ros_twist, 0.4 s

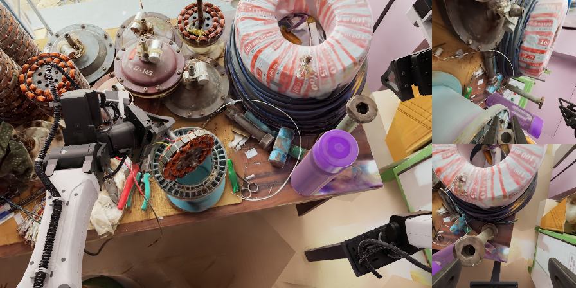R 275 -353 310, 45 -1 -89, 0 -100 1, 94. L 382 78 190, 19 -83 -53, 26 -47 84, 13. Camera 88 86 870, 31 -12 -94, -36 -93 0

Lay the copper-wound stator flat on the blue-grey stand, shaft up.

right_twist: {linear: {x: 0.000, y: 0.000, z: 0.000}, angular: {x: 0.00, y: 0.00, z: 0.00}}
right_gripper: {position: 0.094}
left_twist: {linear: {x: 0.001, y: -0.015, z: 0.129}, angular: {x: -0.29, y: -0.26, z: -0.07}}
left_gripper: {position: 0.000}
